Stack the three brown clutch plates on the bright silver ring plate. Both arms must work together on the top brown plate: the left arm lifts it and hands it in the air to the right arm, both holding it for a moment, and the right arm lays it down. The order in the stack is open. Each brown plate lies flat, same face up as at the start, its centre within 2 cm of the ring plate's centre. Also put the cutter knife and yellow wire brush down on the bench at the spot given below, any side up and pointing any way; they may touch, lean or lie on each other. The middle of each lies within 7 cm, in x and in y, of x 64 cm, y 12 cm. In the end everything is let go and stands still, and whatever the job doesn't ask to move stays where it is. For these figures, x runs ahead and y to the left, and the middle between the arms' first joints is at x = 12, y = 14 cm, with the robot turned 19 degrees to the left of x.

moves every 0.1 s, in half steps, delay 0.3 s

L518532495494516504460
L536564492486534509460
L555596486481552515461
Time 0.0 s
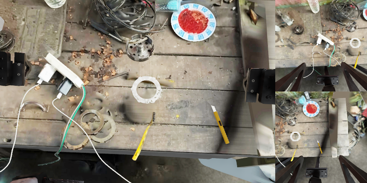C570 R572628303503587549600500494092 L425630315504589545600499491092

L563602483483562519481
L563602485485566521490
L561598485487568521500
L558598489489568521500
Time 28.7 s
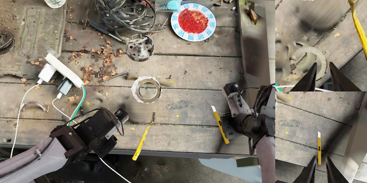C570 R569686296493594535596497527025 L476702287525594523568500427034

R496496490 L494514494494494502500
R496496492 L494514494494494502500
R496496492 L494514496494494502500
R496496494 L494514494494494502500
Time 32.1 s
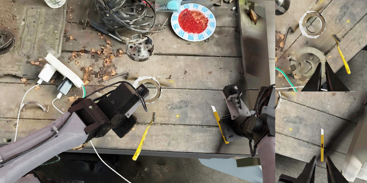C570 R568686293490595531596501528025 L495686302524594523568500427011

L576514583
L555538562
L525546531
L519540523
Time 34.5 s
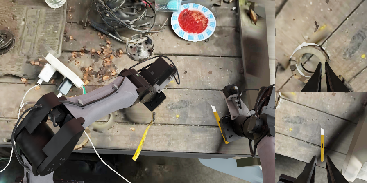C570 R568686293490595531596501529025 L513701321523595521567500426011

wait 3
L502480500500500498522
L502462500500500498522
L494426496500500500517
L488390493
L453388470502516500500
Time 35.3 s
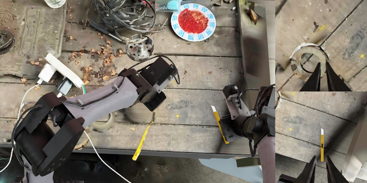C570 R568686293490595531596501529025 L513701320523595520566499425032

L417396446502532502500
L384428421498544506500
L370462406495548512500
L369484402493552514500
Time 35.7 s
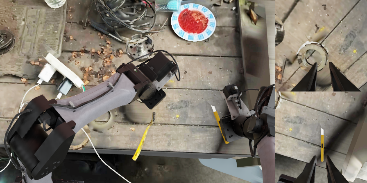C570 R568686293490595531596501529025 L509689319525595520563500422032

L375486399493554514500
L378482403495556512500
L380480403494556510500
L375482399492556510500
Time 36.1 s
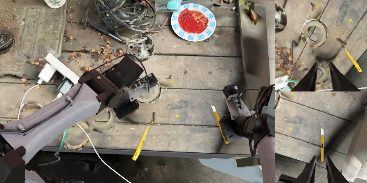C570 R568686293490595531596501529025 L488686307522597513544502410032

L375486393491556512500
L375496389489560513500
L377504387489562513500
L401522398488550511500
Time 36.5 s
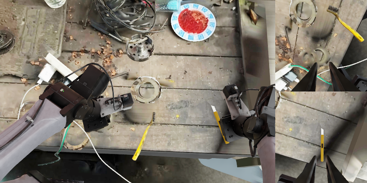C570 R568686293490595531596501529025 L470684296520597509523504403032

L428536411488538509500
L457540430488526505500
L472536447490516502500
L486518465494510498500
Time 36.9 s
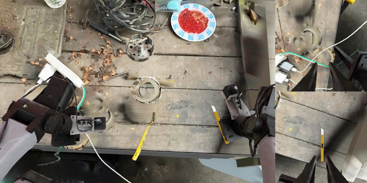C570 R568686293490595531596501529025 L453687285516599504501503400032

L495504478498506498500
L501496488
L501496488
L501496486
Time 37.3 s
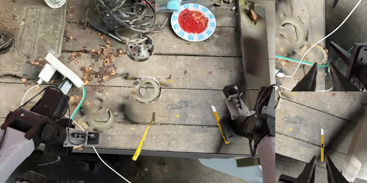C570 R568686293490595531596501529025 L450692280514599499495499400032

L501496484
L499496484
L499496482
L499496482
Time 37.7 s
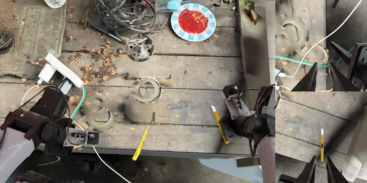C570 R568686293490595531596501529025 L450692281514599499494500400032

L499496482
L499496482
L499496482
L499496484
L499498484
L497500484494500500500
L497500484
L497500486
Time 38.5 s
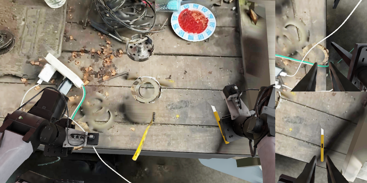C570 R568686293490595531596501529025 L450691280516599501494502400032

L497500486
L497500486
L497500486
L497500486
L497500486
L497500488
L498500492
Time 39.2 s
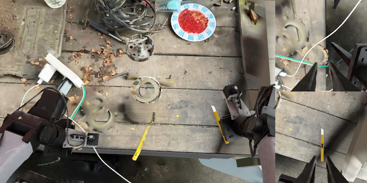C570 R568686293490595531596501529025 L450691280516599500494501400032

L500500496
hold
hold
hold
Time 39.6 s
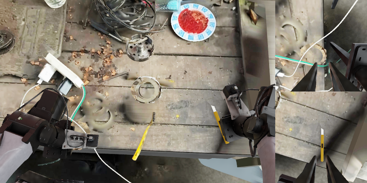C570 R568686293490595531596501529025 L450691279515599499494500400032

L498520496
L498540492
L498546494
L504538510506500498500
L507528524510500496500
L509526526510500496500
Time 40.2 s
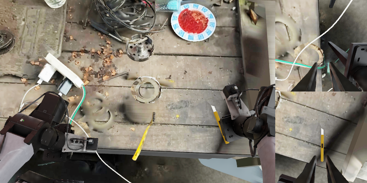C570 R568686293490595531596501529025 L448696275514599494494495400032

L507526522508500498500
L507526520506500498500
L507522520506500498500
L507520518506500498500
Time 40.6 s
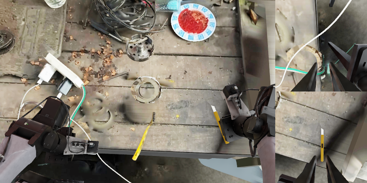C570 R568686293490595531596501529025 L449700275515599496494496400032

L505518516
L505516518506500498500
L505516518506500498500
L507516518506500498500
L507516518508500498500
L507516518508500498500
L507516518508500498500
L505516516506500498500
L505516524502504498493
L503516532498508498493
L506512542498510498500
L508512548500508500500
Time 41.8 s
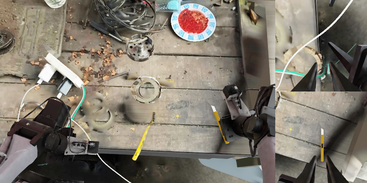C570 R568686293490595531596501529025 L449701276515599496494497400029

L508512554508506500500
L509512560512504499500
L509512564516504497500
L506512554514502499500
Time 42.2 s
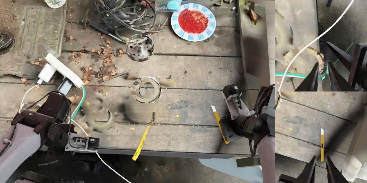C570 R568686293490595531596501529025 L449701277514598488492489401024

L507512560518502499500
L507512566520502499500
L507512572520502499500
L507512574522502497500
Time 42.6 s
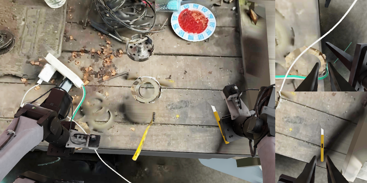C570 R568686293490595531596501529025 L449702278514598485491486401024

L507512572524502499500
L507512572526502499500
L507512572528504499500
L507512572528504499500
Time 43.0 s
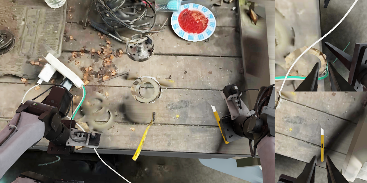C570 R568686293490595531596501529025 L449702278515597482492483402024

L507512570526502499500
L507512570526502499500
L507512570526502499500
L507512570526502499500
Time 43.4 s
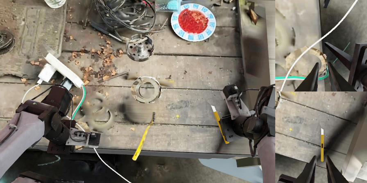C570 R568686293490595531596501529025 L449702278515597482491483402024

L506512550528502499476
L506510534530502499476
L501510520526500501492
L499508512520500503500
L496506506512500505500
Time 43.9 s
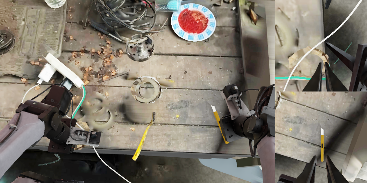C570 R568686293490595531596501529025 L450702280517598488491489401000

L499502512508498506500
L499496516506496506500
L503496524504496506500
L503496530504496506500
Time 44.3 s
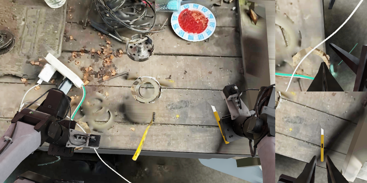C570 R568686293490595531596501529025 L451701280518598494489495401000

L506496534506498506500
L508496538506498506500
L508496542508498506500
L508496546508496506500
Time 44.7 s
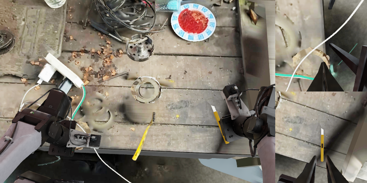C570 R568686293490595531596501529025 L451701280518598493490494401000

L506496544510496506500
L506494542510496504500
L504494536510498504500
L504494536510498506500
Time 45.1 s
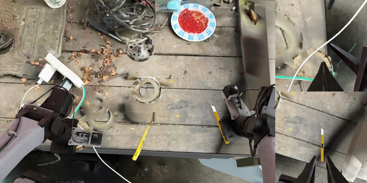C570 R568686293490595531596501529025 L452702282517598491489493401000

L502494534510498506500
L502494534510498506500
L502494534510496504500
L502494534510496506500
L502494534510498506500
L502494534510498504500
L502494534510498504500
L502494534510498506500
L502494534510498506500
L502494534510498504500
L502494534510498506500
L502494534510498506500
L502494534510498504500
L502494534510498504500
L502494534510498506500
L502494534510498506500
L502494534510498506500
L502494534510498504500
L502494534510498504500
L501496528510498504500
L499498522508498504500
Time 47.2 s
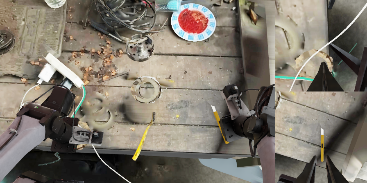C570 R568686293490595531596501529025 L452702282517598492489493401000

L499498522506498504500
L499498520506498504500
L499498520506498504500
L499498520506498504500
